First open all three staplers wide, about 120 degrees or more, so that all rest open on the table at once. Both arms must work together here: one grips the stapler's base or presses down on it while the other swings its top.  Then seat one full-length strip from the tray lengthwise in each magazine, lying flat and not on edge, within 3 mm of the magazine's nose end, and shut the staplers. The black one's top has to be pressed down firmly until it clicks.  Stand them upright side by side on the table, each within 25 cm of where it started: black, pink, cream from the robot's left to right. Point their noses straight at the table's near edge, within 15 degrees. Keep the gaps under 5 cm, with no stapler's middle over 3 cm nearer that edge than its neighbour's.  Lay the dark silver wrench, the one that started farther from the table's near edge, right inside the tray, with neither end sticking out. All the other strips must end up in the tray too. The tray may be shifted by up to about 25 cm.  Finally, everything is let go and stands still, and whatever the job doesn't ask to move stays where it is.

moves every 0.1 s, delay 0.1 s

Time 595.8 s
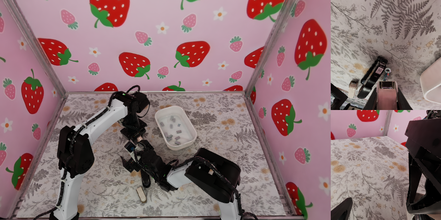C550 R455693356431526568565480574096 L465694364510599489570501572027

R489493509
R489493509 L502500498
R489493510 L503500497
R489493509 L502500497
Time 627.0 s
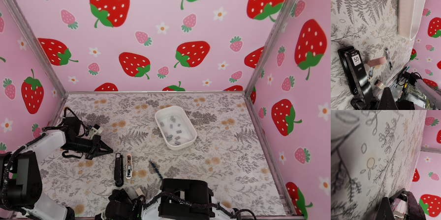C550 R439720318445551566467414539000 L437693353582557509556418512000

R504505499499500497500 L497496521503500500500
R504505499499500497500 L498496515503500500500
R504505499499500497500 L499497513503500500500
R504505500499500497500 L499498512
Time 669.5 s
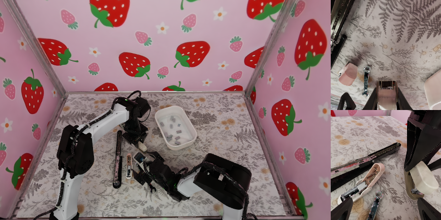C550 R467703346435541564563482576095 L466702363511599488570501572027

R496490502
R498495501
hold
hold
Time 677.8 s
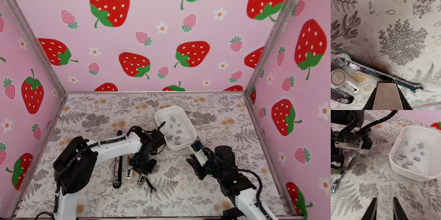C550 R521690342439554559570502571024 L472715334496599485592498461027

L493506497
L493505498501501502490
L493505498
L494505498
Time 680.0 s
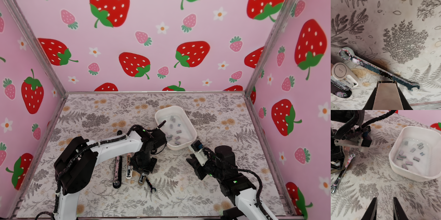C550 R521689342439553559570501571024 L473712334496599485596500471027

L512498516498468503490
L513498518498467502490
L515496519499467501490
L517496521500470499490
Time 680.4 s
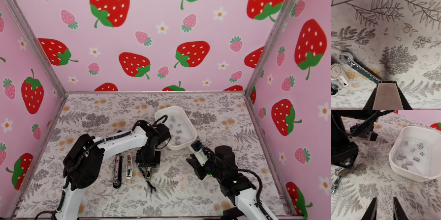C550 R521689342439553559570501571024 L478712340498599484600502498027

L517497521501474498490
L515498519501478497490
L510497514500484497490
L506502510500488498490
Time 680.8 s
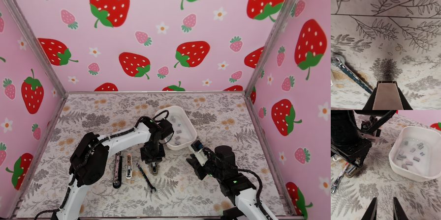C550 R521689342439553559570501571024 L483713345503599486598501522027

L505505509500491499490
L504508508499492499490
L504508508499493499490
L504506508500494499490
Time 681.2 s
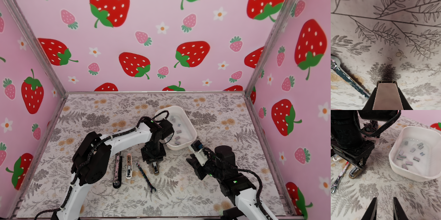C550 R521689342439553559570501571024 L483715345502599485596502527027

L504504509500494499490
L504502508501495498490
L504501508501496498490
L503500507501497498490
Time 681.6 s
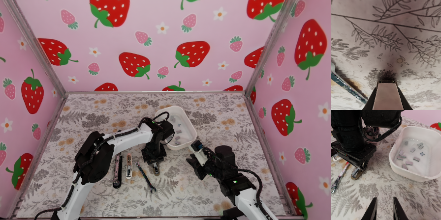C550 R521689342439553559570501571024 L484717346502599484596503529027

L502500506500497498490
L501501505500497499490
L501502505500497499490
L501501504500497499490
L500501504500497499490
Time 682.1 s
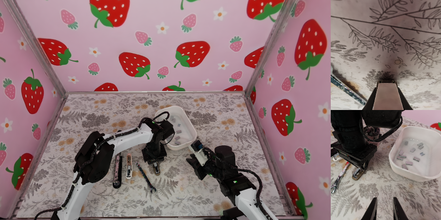C550 R521689342439553559570501571024 L484718346503599485596502529027

L500500504500497499490
L500500504500497499490
L500500504500497499490
L500500503
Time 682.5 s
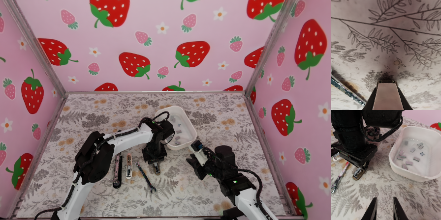C550 R521689342439553559570501571024 L484718347503599485595501530027

L500500502
hold
hold
hold
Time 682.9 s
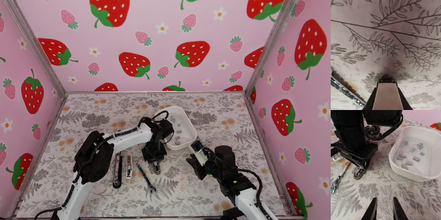C550 R521689342439553559570501571024 L484718347504599485595501532027

hold
R502502504495506501500 L500500500500500500514
R504504508489512502500 L500500500500500500513
R505505512484517503500 L499500500500500500510
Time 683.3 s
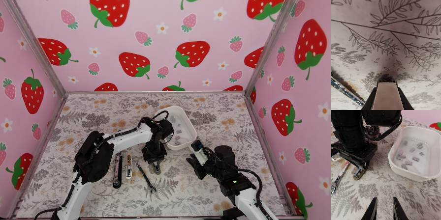C550 R521689343440554560572502570024 L484718347504599485595501532034

R506508512481520503500
R505512510480519503500 L494487495497500503500
R505513507480517502500 L489473490495500505500
R504510506482516502500 L486460486493500507500
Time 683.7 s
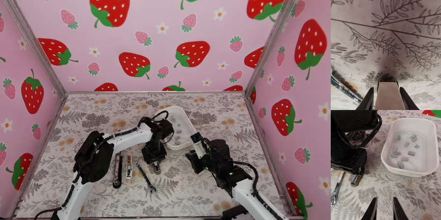C550 R521689347449562560582515555024 L483716347503599483595503532039

R504509503486512502500 L487464488494500506500
R503510502486511501500 L492461494498501503500
R503511502485512501500 L497457501502502501500
R502510505484513501500 L502449508505503498500
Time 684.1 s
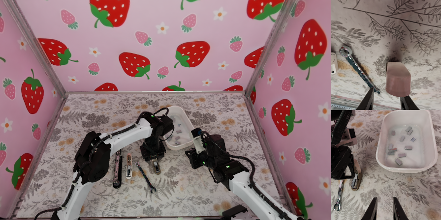C550 R521689350453566558586522546024 L482708346500598480594507532039

R502509502487510501500 L502458507505503498500
R503510503485512501500 L489463507508506498500
R502511504482514501500 L476467509511508499500
R502510503483512500500 L475467510512508498500
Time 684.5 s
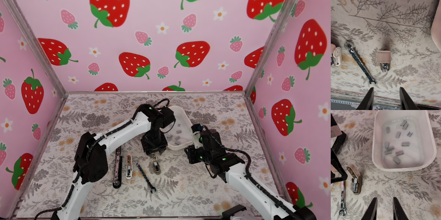C550 R521689352457572555590528534024 L484698349503599485595501531039

R503510502484512500500 L469467511515508498500
R504512500483513500500 L463475508515508499500
R503512501482514500500 L456484506514509501500
R502512502482514500500 L455487508514509501500
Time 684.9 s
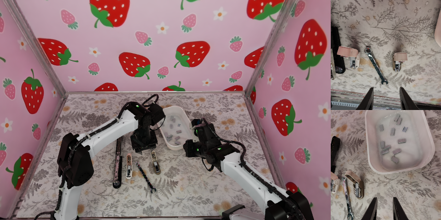C550 R520689356461578550592533520024 L473692349503600493597499526039

R503511501482514500500 L457487510515510500500
R504511500482513500500 L457488509516511500500
R505512497485510499500 L470488508514510500500
R506512498485512499500 L470488509514510500500
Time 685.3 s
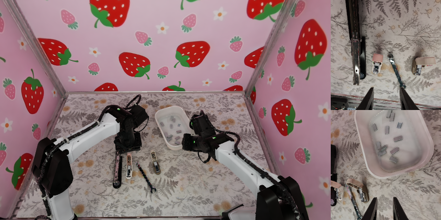C550 R518689359465583544593537504024 L458691348501600500598499521039

R507512500485514498500 L467489510514510501500
R507511504485516497500 L458491507514510502500
R508511501487512497500 L468489508513508501500
R509512499488513496500 L469489509514509501500
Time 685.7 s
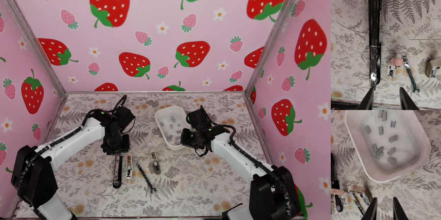C550 R518689363469586540592538490024 L446691348501600507599498516039

R509512499487514495500 L467490510514511501500
R509511502487516494500 L460492507514512502500
R508511499489513494500 L470490509513509502500
R509512497489513493500 L471490510514510502500
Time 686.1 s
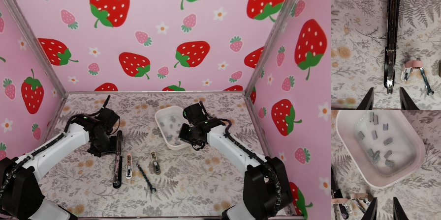C550 R518689366475589538590535476024 L434691348501599514599497510039

R509513497488515492500 L469491510514511502500
R508512500487516492500 L460493508514512502500
R508512500487517492500 L457490509515510501500
R509512498486518491500 L459490509516510501500
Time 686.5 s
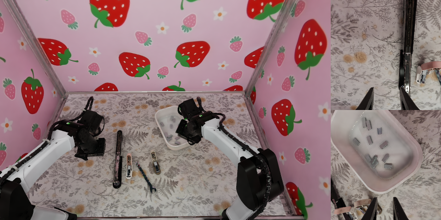C550 R518688370483592535587530461024 L420690348501597522600498505039

R510513497486518490500 L461491509515510501500
R511513494488514491500 L475491509513510501500
R512513492487514491500 L475491509512508502500
R513513492487515491500 L471492508512505502500
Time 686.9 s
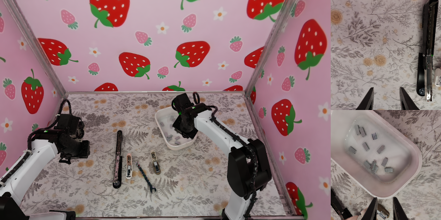C550 R517688373490595531583525449024 L408690347501596529600498503039

R510511496486516490500 L462493506512502502500
R511512493488513491500 L469492507512502502500
R511513493486516490500 L481491509511505502500
R512513493484520488500 L489491509510506503500
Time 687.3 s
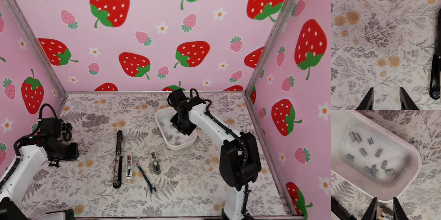C550 R516688376497597526576519438024 L397691345500595533600498507039

R511514497482523487500 L494491509509505502500
R512516494481525486500 L496491509508504502500
R510522497484520489500 L499491510508504502500
R507523501489514491500 L500491510508504502500
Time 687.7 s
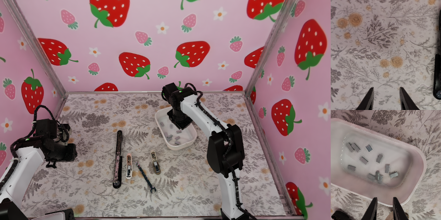C550 R514689382504598519562512423024 L395691345500594534600498504039

R505524504493509493500 L499491510507503502500
R505521503495506494500 L499491509507503502500
R508523497494504493500 L499492508506502502500
R511524493493502493500 L500494506505501502500
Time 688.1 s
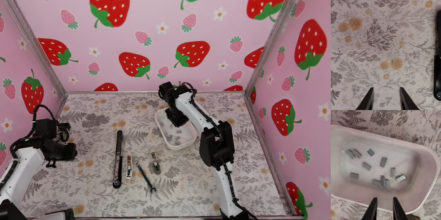C550 R512693387507598516555510417024 L395690347500593537600499502039

R512526490492502493500 L500497503
R513527489491501492500
R514529487491501492500
R515531485490501492500
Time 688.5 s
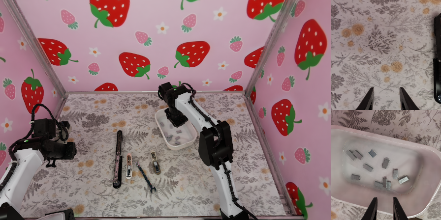C550 R511695388507598517555511417024 L395688348500591541600499502039

R515530484490501491500
R515528485490501492500
R515527485490501492500
R515525485490501492500
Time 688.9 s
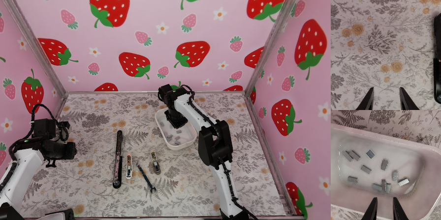C550 R511698388507598516555510417024 L395689348500591541600499502039

R515523484490501492500
R515521484491501492500
R515520484491501492500
R515520484491501492500
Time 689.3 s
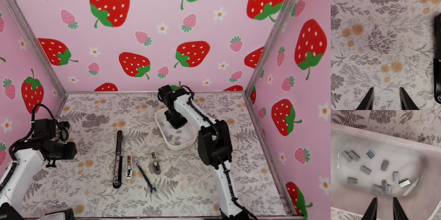C550 R511699388508598516555509417024 L395689348500591541600500502039

R513516486492501493500
R510511489494501495500
R506504493496501497500
R503500496
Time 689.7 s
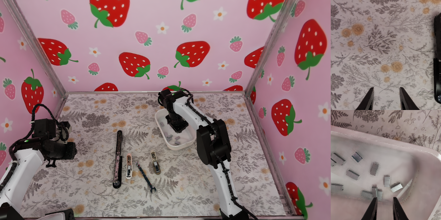C550 R514704385513599509555501416024 L395689348500591541600500502039

R501499498
hold
R499499502
R499499502
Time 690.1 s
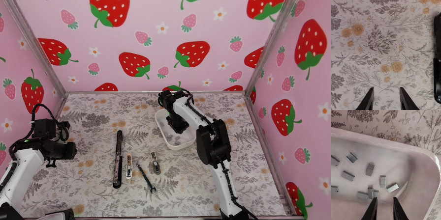C550 R515704384515599507554498416024 L395689348500591541600500502039

R499499502
R499499502
R499498502
R499499502
R499499502
R499498502
R499498502
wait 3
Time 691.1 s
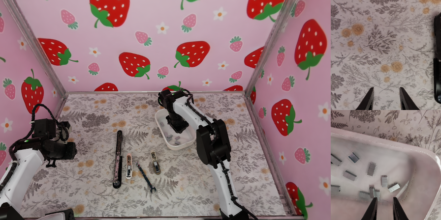C550 R514704384514599508554499416024 L395689348500591541600500502039

hold
R498514502501500501500
R497524505502500501500
R496532506503501502500
R496533506503501502500
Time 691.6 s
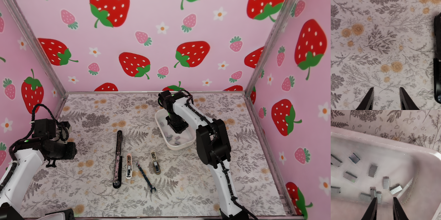C550 R514707385514599509554500416024 L395689348500591541600500502039

R496523506503501502500
R498519503502500501500
R500516499500500500500
R502517495
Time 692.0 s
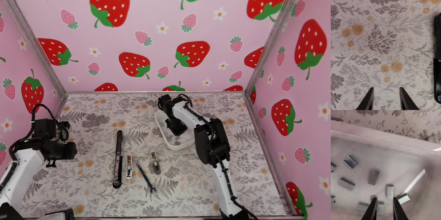C550 R513713386513599511554503416024 L395689348500591541600500502039

R502516495
R502516494498500499500
R502515495
R502513495
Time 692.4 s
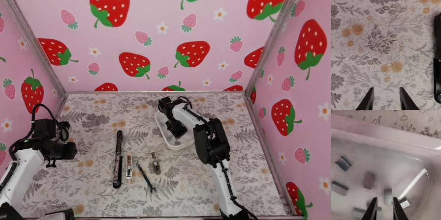C550 R514716386513599510554502416024 L395689348500591541600500502039

R502513494498500499500
R502513494
R502511495
R502510495
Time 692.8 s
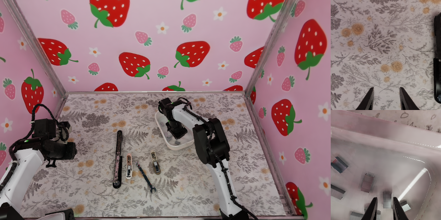C550 R514718385513599510554501416024 L395689348500591541600500502039

R502508496
R501508496
R502507496
R501507496
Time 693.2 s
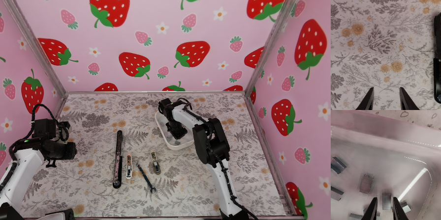C550 R514718385513599510554501416024 L395689348500591541600500502039

R501506496
R501504497
R500502499
hold
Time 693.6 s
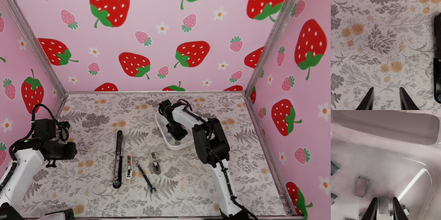C550 R514720384514599508554500416024 L395689348500591541600500502039

hold
hold
R500499500499500500485
R500499500499500500485
R500499500500500500493
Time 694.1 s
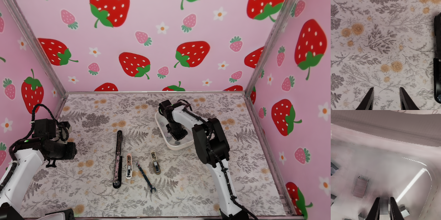C550 R514720384514599508554500416014 L395689348500591541600500502039

hold
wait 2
R504477491496500498500
R509456483492501496500
R498438494498498499500
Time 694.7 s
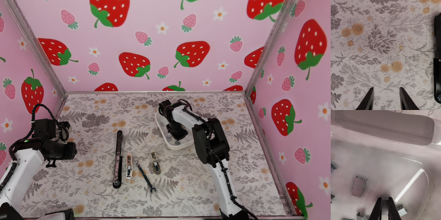C550 R515718383515599506554497416012 L395689348500591541600500502039

R486430506506496502500
R475443499510489503500
R469458487510484502500
R476473482507485500500
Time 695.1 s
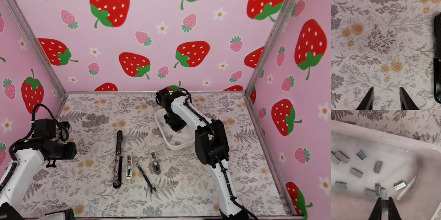C550 R509702384513598512559502419012 L395689348500591541600500502039

R475478482508485501500
R474481483509484501500
R476483483509485501500
R471482482511483502500
